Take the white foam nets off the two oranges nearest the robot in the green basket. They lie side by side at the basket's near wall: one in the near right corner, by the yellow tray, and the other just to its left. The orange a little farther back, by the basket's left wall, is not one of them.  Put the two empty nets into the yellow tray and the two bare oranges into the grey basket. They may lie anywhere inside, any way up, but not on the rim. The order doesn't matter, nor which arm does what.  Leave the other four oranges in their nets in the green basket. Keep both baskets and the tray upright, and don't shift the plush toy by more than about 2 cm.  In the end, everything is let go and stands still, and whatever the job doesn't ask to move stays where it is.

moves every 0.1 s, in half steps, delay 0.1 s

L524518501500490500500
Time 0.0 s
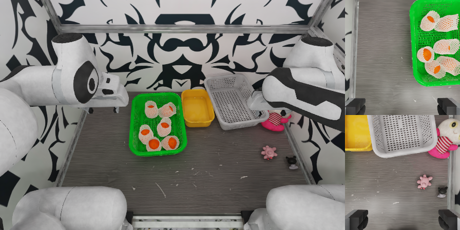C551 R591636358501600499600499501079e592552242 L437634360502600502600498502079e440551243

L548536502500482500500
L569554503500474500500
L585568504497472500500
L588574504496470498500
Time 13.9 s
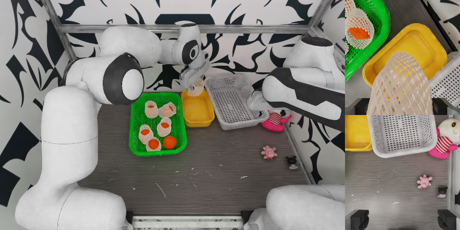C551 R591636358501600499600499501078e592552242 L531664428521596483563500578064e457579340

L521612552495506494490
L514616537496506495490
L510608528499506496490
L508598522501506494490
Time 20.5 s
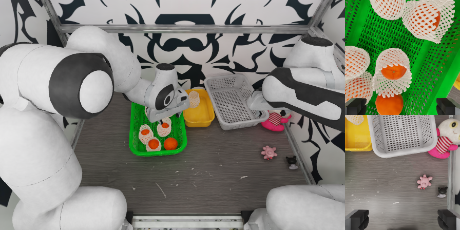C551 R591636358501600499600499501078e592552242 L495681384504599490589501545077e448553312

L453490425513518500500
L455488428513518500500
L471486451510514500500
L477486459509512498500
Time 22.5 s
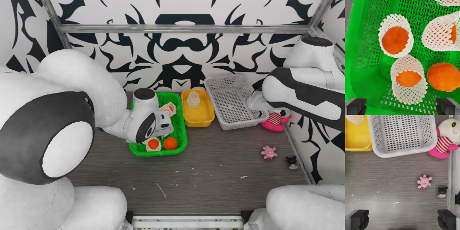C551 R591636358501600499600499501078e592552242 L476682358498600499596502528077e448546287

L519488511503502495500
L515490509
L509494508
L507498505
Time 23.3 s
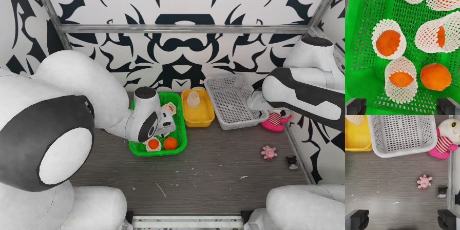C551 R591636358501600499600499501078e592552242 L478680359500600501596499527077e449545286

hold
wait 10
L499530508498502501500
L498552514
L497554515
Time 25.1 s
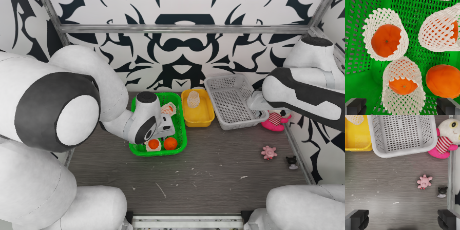C551 R591636358501600499600499501078e592552242 L477689360499600499597501525077e447548298

L503538510
L503530507
L507526505
L508522504
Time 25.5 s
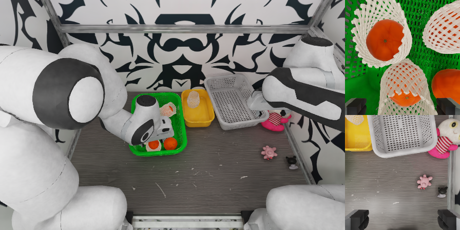C551 R591636358501600499600499501078e592552242 L476695361499600498597501526077e446550306

L510518502
L510516502
L508516501
L508512501
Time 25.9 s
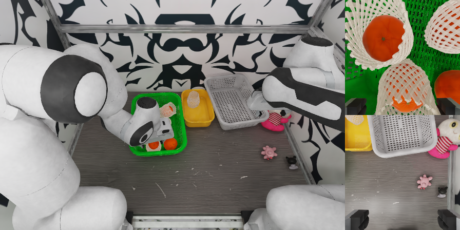C551 R591636358501600499600499501078e592552242 L476697361499600498597501526077e446552309

L510508502
L510504502
L508502504506500498500
L508502504506500498500
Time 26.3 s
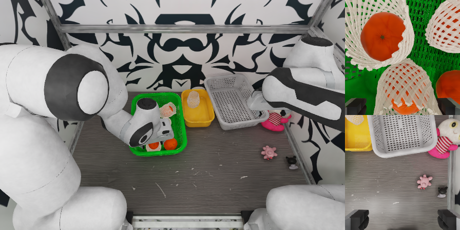C551 R591636358501600499600499501078e592552242 L476698361499600498597501526077e446552310

L508502504
L507502499
L504502499
hold
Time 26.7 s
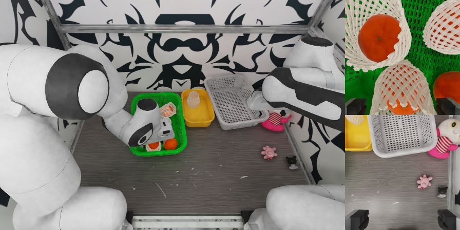C551 R591636358501600499600499501078e592552242 L477698361500600500597500526077e446552311

hold
hold
hold
L499500498500500500468
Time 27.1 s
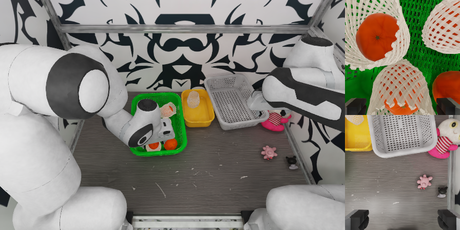C551 R591636358501600499600499501078e592552242 L478698361500600500597500526077e446553311

L499500498500500500468
L499500498500500500482
L499500498500500500483
L499500498500500500483
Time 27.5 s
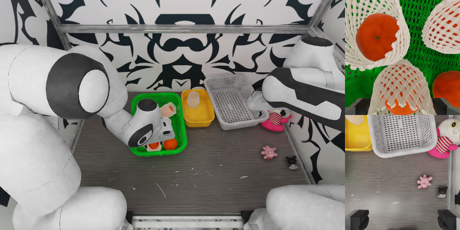C551 R591636358501600499600499501078e592552242 L478698361500600500597500526063e446552311

L499500498500500500483
L496488495
L495478491
L494466489
L493454488
L488444489
L484436487
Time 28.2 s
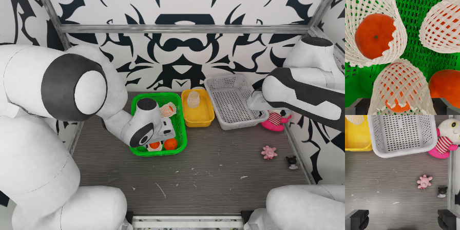C551 R591636358501600499600499501078e592552242 L479697361502600500596498527063e446552309

L483422485
L483412485501502504490
L484382487501504504490
L486358486501504504490
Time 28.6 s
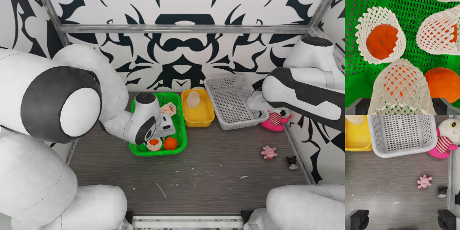C551 R591636358501600499600499501078e592552242 L478688361502600499596498527063e447548297

L497342490
L512336496
L540376514
L559422529497502497490
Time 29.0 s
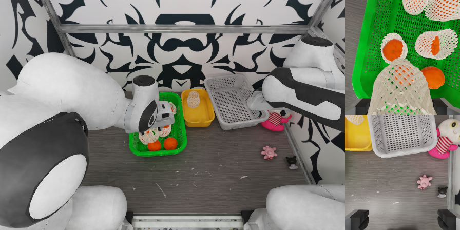C551 R591636358501600499600499501078e592552242 L477668363498600501596501527063e449545277

L574466541492502493490
L584494550488500494490
L588510558486500496490
L588514565486502496490
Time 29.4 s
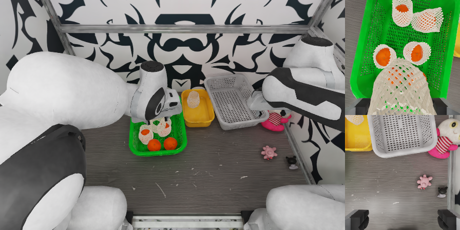C551 R591636358501600499600499501078e592552242 L485660369499600503597500526063e450545275

L588516568485502494490
L586512569486502496490
L584510569486500496490
L585506568488500497490
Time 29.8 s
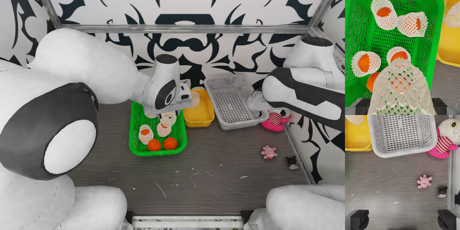C551 R591636358501600499600499501078e592552242 L497662378501600500597499526063e449546291

L587504566488502497490
L588504565488502497490
L591504563488502497490
L594504563489502499490
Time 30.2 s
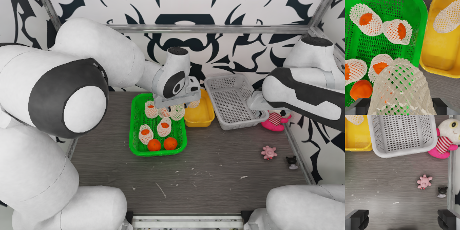C551 R591636358501600499600499501078e592552242 L507663389502600497596499526063e449551306

L591504563489502499490
L590504564489502499490
L588506565489502499490
L588506565489502499490
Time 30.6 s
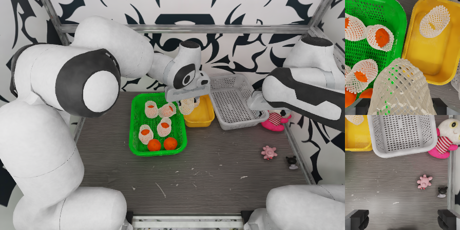C551 R591636358501600499600499501078e592552242 L518664398503600494596499526063e451557319

L584524560489502499490
L579540557490502500490
L573550549490502500490
L557566536493502501490
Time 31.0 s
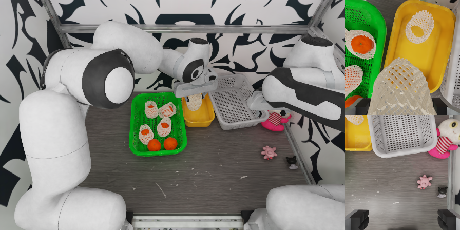C551 R591636358501600499600499501078e592552242 L528669407503600492596499527063e455566329

L543576522493502501490
L530582512
L525576508
L522564505
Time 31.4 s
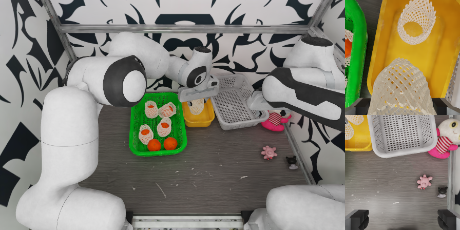C551 R591636358501600499600499501078e592552242 L532682411502599489596501527063e459576337

L521550504
L521536501
L520524502
L520512502
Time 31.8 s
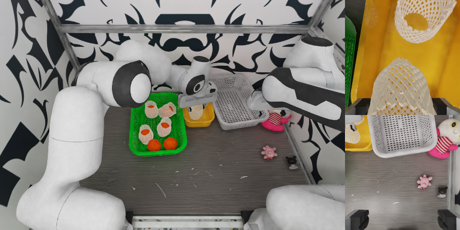C551 R591636358501600499600499501078e592552242 L532693411502599488596501527063e461582341

L520506502
L520504502
L520506502
L520508502
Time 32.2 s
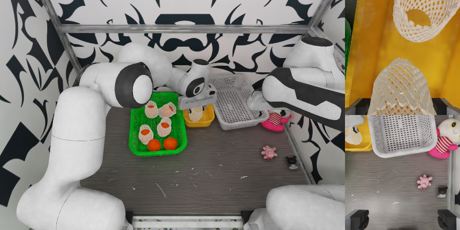C551 R591636358501600499600499501078e592552242 L532696411502599488596501527063e462583342

L520510502
L520508502
L520500502
L518494503
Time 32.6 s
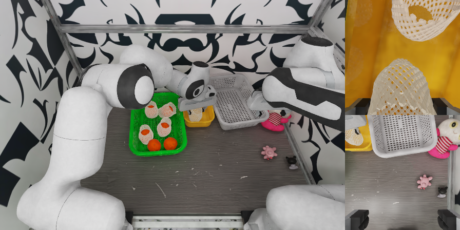C551 R591636358501600499600499501078e592552242 L532699411502599488596501527063e462585343

L518490503
L517492502
L518492501
L517492502
L511494501500502500516
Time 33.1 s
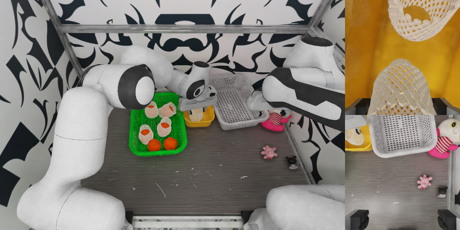C551 R591636358501600499600499501078e592552242 L534698411503599489596500526063e463585343

L504496499499502498516
L499498498499500498514
L496500498
L496500498
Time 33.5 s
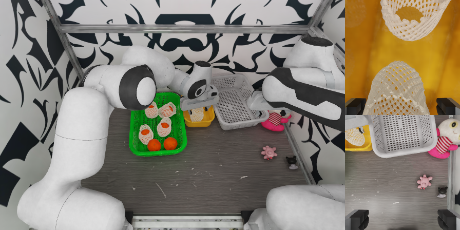C551 R591636358501600499600499501078e592552242 L535698411503599489597500526078e464585343

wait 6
L500498497
L502498496
L502498496
L502498496
L502498496
hold
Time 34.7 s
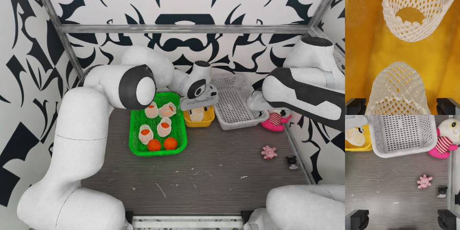C551 R591636358501600499600499501078e592552242 L535698411503599489597500526078e463585343

hold
hold
hold
L499468498
L499438498
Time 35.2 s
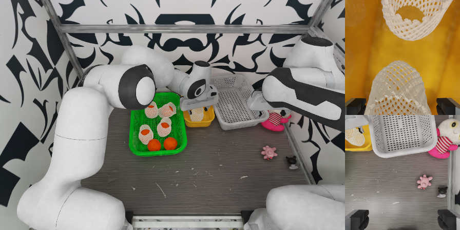C551 R591636358501600499600499501078e592552242 L535698411504599488597499526078e463585342

L497412500
L488392497
L480386491
L473392486
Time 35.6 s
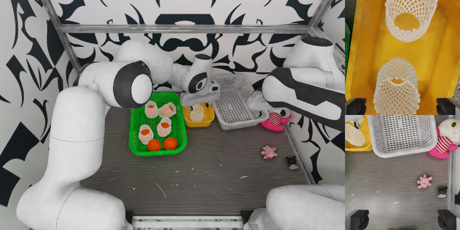C551 R591636358501600499600499501078e592552242 L535688411505599487597498526078e462581340

L453408471504502505500
L439422459504504505500
L428432452504504505500
L421438446505504503500
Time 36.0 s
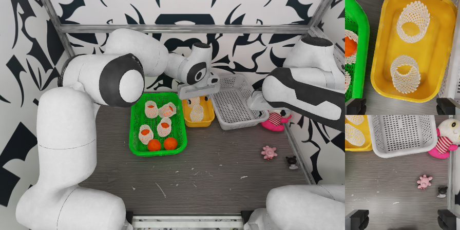C551 R591636358501600499600499501078e592552242 L531674409504599488597499525078e458571334

L416440444505504503500
L416440444507504502500
R473510501 L418440446507504502500
R443520502500498503500 L418442446508502501500
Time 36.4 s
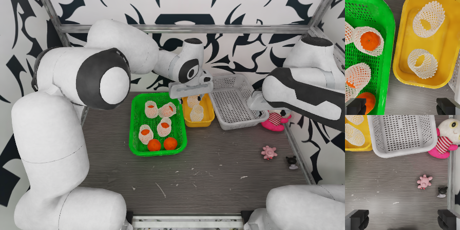C551 R591636358501600499600499501078e592552243 L520666402503599487598500522078e453562324

R417530505 L419442447510502502500
R401538508501498504500 L419442447511502501500
R396542511501498504500 L419442447511502501500
R398544513501498507500 L420442449511502501500
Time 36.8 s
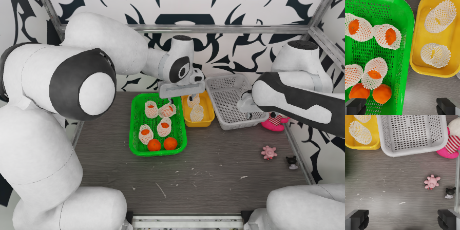C551 R581638357501600499600500503078e592551244 L509659395503599488598500520078e449554312

R400544513501500507500 L420442449511502501500
R402544515499500506500 L419440447511502501500
R402542515499500506500 L419440447510504502500
R399542515499500506500 L416438447510502502500
